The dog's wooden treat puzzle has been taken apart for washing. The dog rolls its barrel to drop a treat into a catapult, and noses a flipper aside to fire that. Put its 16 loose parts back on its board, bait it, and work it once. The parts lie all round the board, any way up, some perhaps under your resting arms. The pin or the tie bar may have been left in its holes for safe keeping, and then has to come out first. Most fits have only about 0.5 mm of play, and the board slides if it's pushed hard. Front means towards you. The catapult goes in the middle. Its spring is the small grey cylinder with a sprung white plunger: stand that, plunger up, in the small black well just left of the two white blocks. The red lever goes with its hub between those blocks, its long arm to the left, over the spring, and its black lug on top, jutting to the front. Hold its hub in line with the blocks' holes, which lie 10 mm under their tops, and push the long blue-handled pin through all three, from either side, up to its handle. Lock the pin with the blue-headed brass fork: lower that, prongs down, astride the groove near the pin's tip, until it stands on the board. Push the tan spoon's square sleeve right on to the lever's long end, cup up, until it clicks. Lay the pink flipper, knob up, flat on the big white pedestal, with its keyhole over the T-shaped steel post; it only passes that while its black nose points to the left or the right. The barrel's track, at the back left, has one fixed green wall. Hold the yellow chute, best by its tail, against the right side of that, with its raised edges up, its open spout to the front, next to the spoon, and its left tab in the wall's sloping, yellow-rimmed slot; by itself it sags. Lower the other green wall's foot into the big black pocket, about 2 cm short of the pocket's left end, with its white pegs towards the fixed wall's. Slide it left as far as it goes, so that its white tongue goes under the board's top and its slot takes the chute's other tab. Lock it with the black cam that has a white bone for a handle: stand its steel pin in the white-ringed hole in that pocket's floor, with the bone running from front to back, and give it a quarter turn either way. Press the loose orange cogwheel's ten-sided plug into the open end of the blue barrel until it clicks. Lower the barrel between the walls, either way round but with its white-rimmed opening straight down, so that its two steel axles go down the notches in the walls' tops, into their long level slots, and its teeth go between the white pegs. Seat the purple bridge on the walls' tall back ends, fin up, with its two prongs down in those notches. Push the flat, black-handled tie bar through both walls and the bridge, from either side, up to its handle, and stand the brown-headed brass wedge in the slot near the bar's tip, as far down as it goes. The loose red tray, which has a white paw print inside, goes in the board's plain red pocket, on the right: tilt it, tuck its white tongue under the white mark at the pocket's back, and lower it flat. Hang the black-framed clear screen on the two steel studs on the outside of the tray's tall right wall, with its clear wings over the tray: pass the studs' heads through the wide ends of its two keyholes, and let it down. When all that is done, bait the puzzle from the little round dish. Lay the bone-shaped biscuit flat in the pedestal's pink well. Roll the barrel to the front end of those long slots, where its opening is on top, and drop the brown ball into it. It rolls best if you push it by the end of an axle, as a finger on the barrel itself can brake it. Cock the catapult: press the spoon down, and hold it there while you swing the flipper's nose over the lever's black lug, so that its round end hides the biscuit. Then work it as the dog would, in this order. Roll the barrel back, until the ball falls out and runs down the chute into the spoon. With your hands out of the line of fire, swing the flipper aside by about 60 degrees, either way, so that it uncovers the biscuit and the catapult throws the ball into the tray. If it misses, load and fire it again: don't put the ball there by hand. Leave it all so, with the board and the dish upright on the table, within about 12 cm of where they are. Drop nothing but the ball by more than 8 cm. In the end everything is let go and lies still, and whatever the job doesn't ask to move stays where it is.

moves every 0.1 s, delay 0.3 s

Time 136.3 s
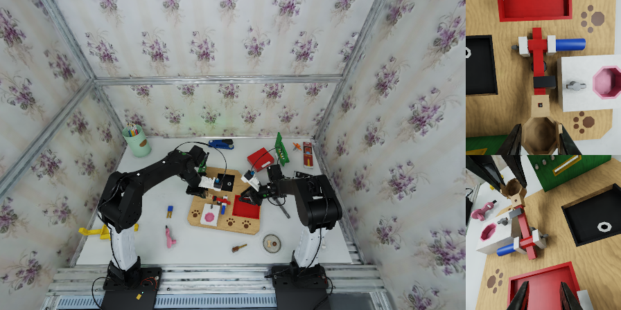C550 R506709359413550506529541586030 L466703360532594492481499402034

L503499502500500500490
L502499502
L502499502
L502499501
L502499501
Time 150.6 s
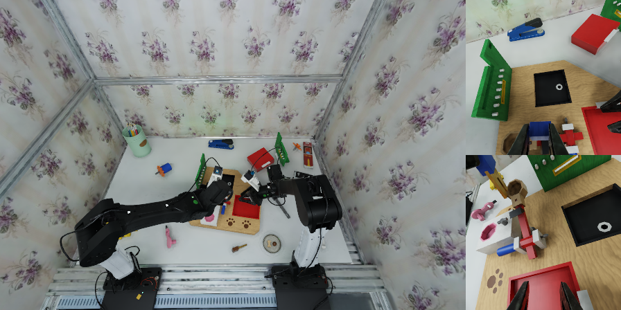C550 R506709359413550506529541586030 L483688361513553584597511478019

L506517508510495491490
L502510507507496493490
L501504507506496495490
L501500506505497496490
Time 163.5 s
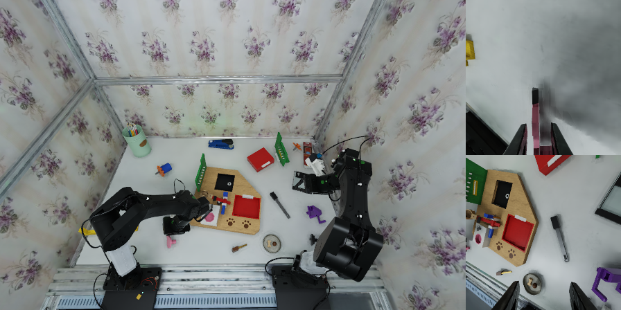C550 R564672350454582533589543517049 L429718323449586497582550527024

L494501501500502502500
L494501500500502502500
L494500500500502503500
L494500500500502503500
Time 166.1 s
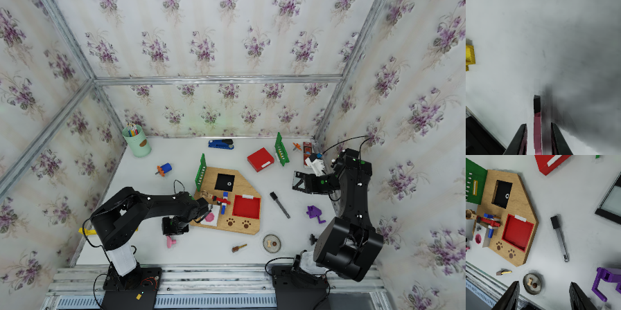C550 R564672350454582533589543517049 L427719324447585499582551526024

L500499500500500500476
L500499500500500500492
L500499500500500499495
L500499500500500499495
L500499500500500499495
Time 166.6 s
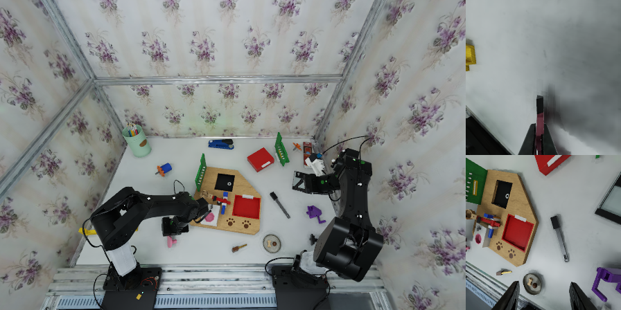C550 R564672350454582533589543517049 L427719324447585499582552526006

hold
hold
hold
hold
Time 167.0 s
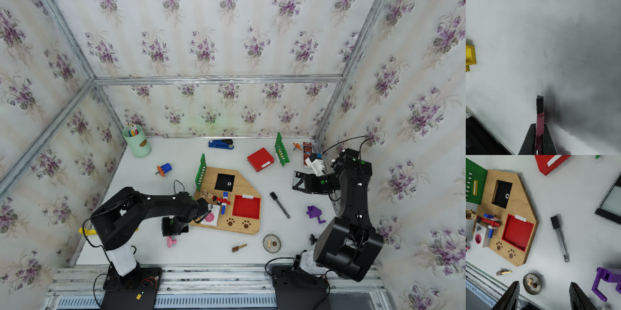C550 R564672350454583533589543517049 L427719324447585499582552525006

R481496512505492502484 L501489500
R463491523511483504484 L502479500
R442486532518475507491 L509465507502500497495
R429482537522470510500 L516455514504501495495
R423481533522468513500 L531447528510504489495
R420480529522468515500 L540444535514506485495
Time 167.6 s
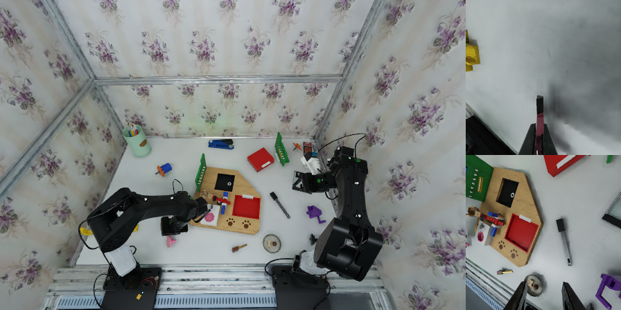C550 R555670353449580532585542531034 L427715324448585500582550526006

R418478519521468516500 L546441540519508482495
R417476511521467517500 L549441542522509480495
R417475502520467518500 L550439541524510479495
R418474496519467519500 L554436542527511477495
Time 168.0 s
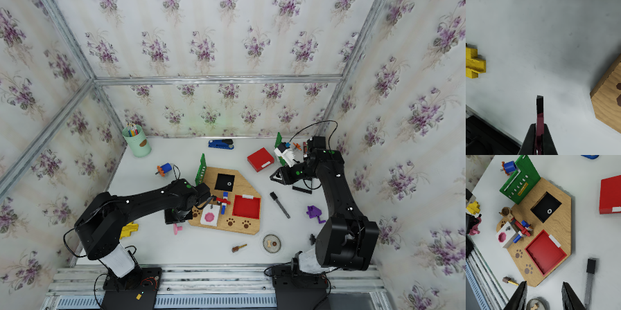C550 R531665360432568526565540565034 L439699335463592515590531530006

R425476489516470519500 L557431543530511475495
R432477485514472518500 L559427544532511473495
R444481484512476516500 L557426541533509473495
R451483484510478514500 L555427539533509473495
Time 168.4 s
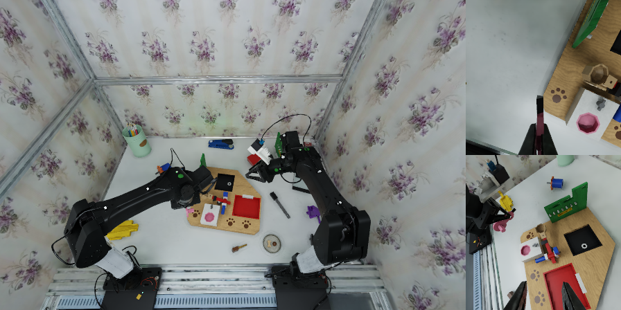C550 R506658358416554511533534588034 L452681346485592537597505526006

R468489492507485511500 L550433533530507475495
R481494498504491508500 L547437530528506476495
R491498502502495505500 L537450523522505481495
R493500502501497504500 L528461517516503486495
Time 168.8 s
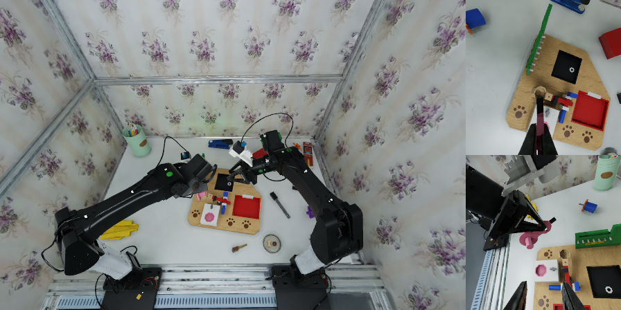C550 R491653352410543496509526596034 L465665354508580560596479516006

R494501503500497503500 L520469512512502489495
R494501503500498503500 L516474509510502491495
R495502503499498503500 L515476507509502492495
R495502503499498503500 L514477506508502493495
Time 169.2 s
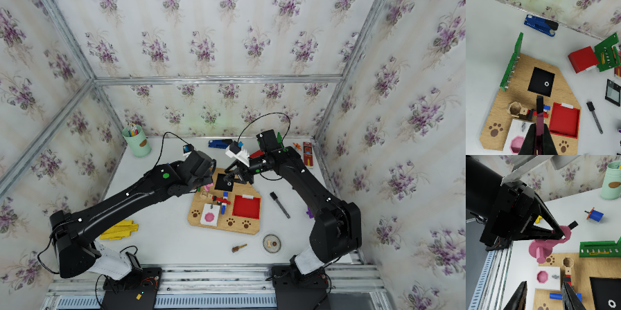C550 R490652351409541495506525597034 L470659358517571568594468510006

R495502502499498503500 L513478506507501493495
R494502502499498503500 L513479506507501493495
R494503502499498503500 L513479505507501493495
R495503502499498502500 L513479505507501493495
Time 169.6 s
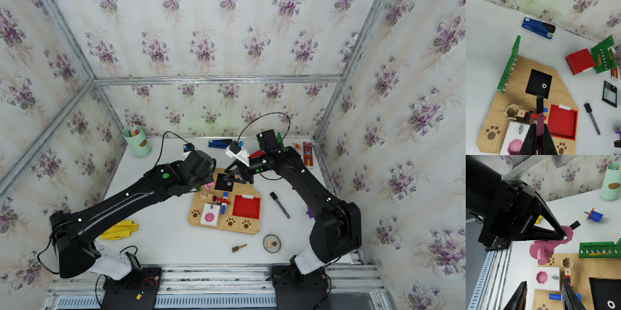C550 R490652351409541495506524597034 L471658359518570569594467509006

R495503502498498502500 L513479505507501493495
R496503502498498502500 L513479505507501493495
R496503502498498502500 L513479505507501493495
R495503501498498502500 L512480505507501493495
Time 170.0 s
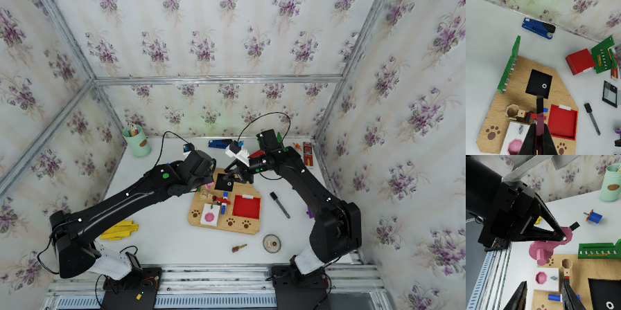C550 R490652352409541496506523597034 L471658359518570569594467509006

R495503501498498502500 L509483505506501494495
R495503501498498502500 L505488504504500496495
R495503502498498502500 L503492503502500498495
R495503501498498502500 L503494502
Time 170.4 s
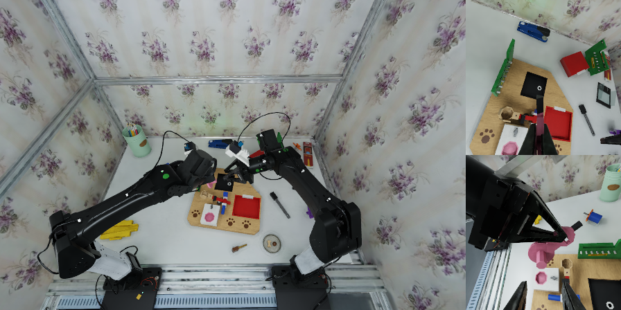C550 R490652352409541496506523597034 L473655360521567572593463507006

R496503502498498502500 L502495502
R496503502498498502500 L502497501
R495503502498498502500 L502499501
R495503501498498502500 L502499501
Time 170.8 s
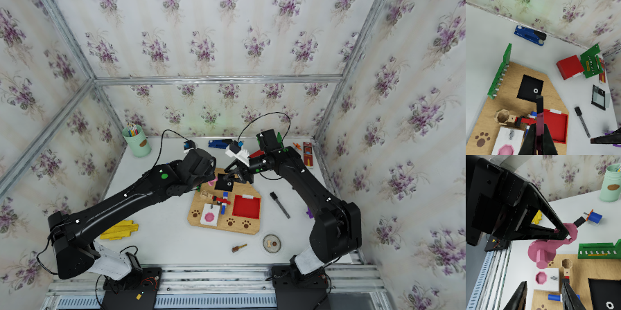C550 R490652352409541496506523597034 L474653360522565573592462507006

R495503501498498502500 L502499501
R495503501498498502500 L502499501
R495503501498498502500 L502499501
R496503502498498502500 L502499501
R496503502498498502500
R497502502
R497499501
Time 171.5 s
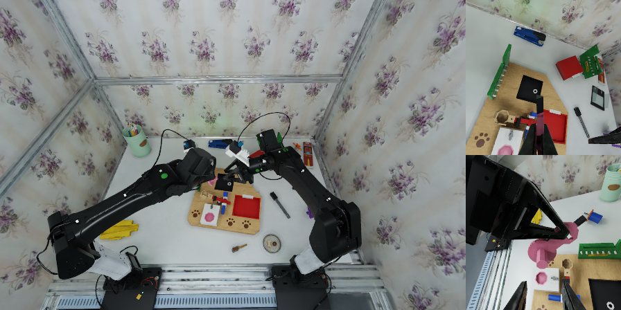C550 R489652352409540495505524597034 L474653360522565573592461507006

R498499501
R498499501 L501502500
R490501499
R484503497500500500500
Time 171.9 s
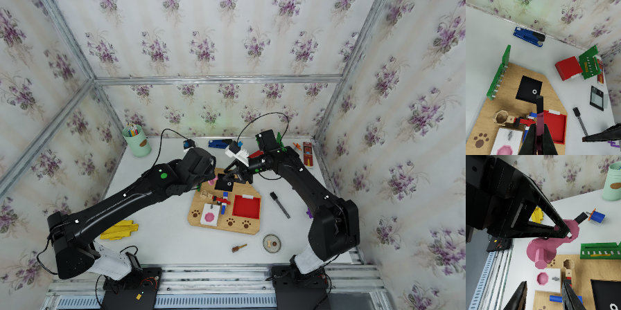C550 R489653352409540494505526596034 L474653360522565573592461507006

R481505496
R484508497
R488509501499503498500
R491508503500503499500
R491509502
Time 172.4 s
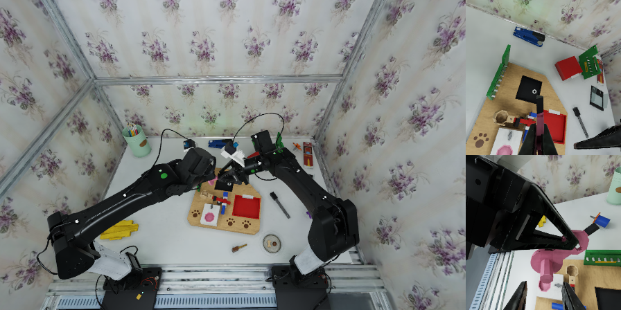C550 R484653350408539491502526597034 L474653360522565573592461506006

R491510502
R490509502
R492507502
R495508503501502498500
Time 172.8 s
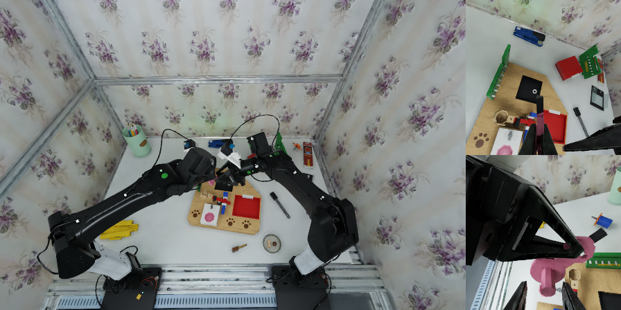C550 R482654350408538492502527596034 L474653360522565573592461507006

R497509503500502498500
R497509503500502498500
R498509502
R498509502
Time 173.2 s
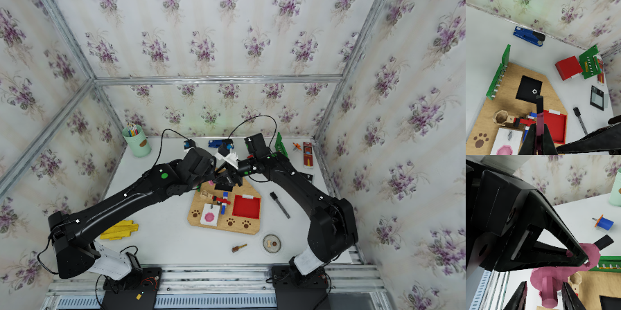C550 R480654350408538492502526597034 L474653360522565573592461506006

R498510502500502498500
R498509502
R499509502
R499509502
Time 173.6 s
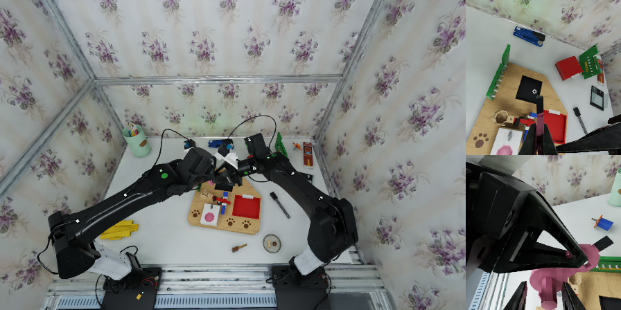C550 R480653350408538492502525597034 L474653360522565573592461506006

R499509502
R499509502
R499509502
R499508502
R499507501
R499504501
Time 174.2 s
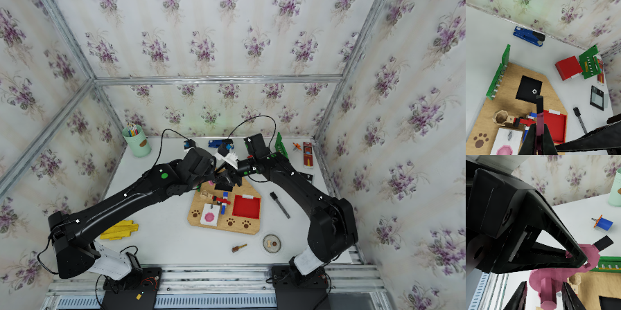C550 R479654350408538493503525597034 L474653360522565573592461506006

R499503501
R499503501
R500502501
R500502500
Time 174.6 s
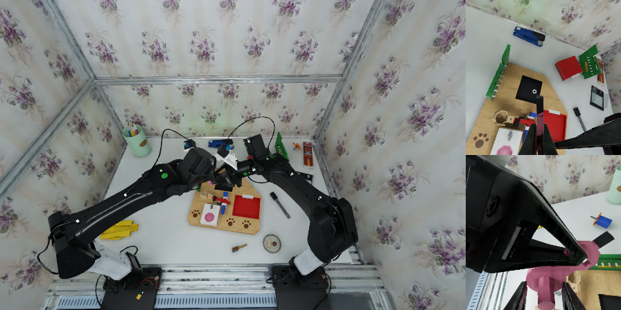C550 R479655350408539494504525597034 L474653360522565573592461506006

hold
R500502500
hold
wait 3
R500500500500500500466
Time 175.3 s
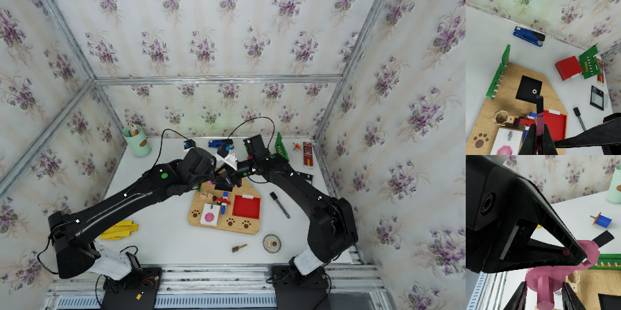C550 R479656350408540494504525597034 L474653360522565573592461506006

R500500500500500500466
R500500501500500500487
R500500500499500500487
R500500500500500500487
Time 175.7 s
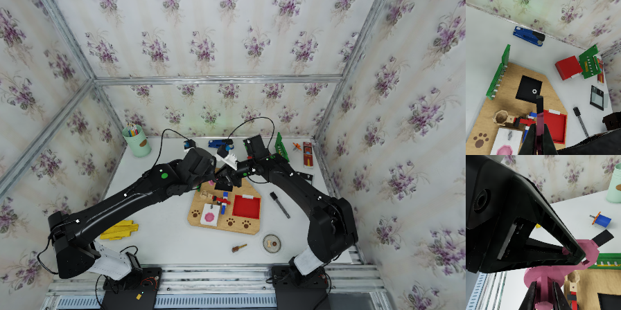C550 R479656351408540494505525597014 L474653360522565573592461506006

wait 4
L500500500500501499514
L501499500500501499507
L499494493500501499505
L496489485
L492482476499500500517
L487474468499499500517
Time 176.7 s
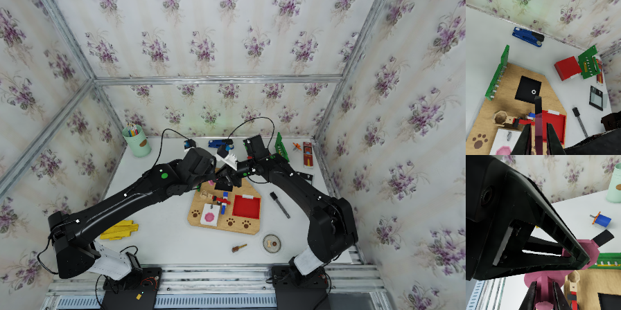C550 R479656351409540494505525597014 L474653360523564573592461506013

L481481460497497505509
L475494455494494510500
R495518503506498489490 L474517455492491519500
R490537506511496478490 L474533458492489525500
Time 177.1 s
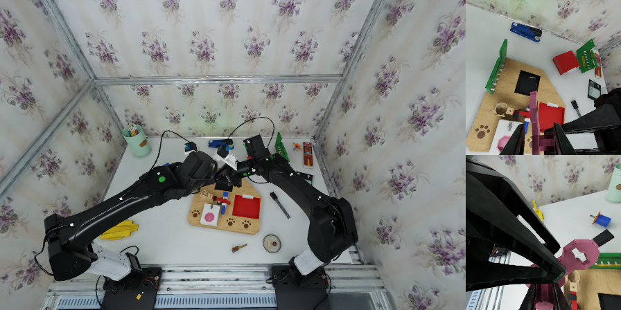C550 R479656351409540494505525597014 L475649352525565571592461503029

R490553505517491467490 L480549463498489533500
R496561503521488460490 L485560467503489539500
R508560499522483457490 L491568472511492542500
R517557497522479456490 L494572476517495543500
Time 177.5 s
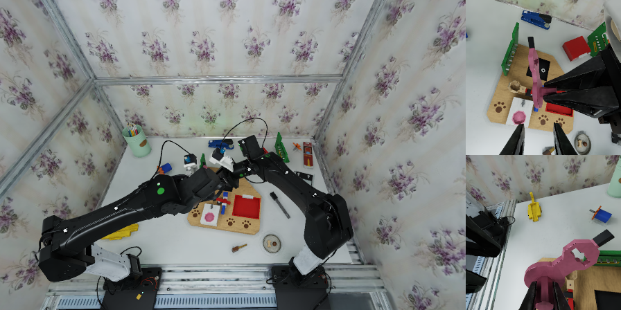C550 R475664351416553494504518598014 L474656338510573567598479508029

R525549495520476458490 L496569482523500538500
R529544493518474459490 L498564487525505533500
R530534493514474463490 L496553492524507525500
R529526494512475467490 L498545496522508519500
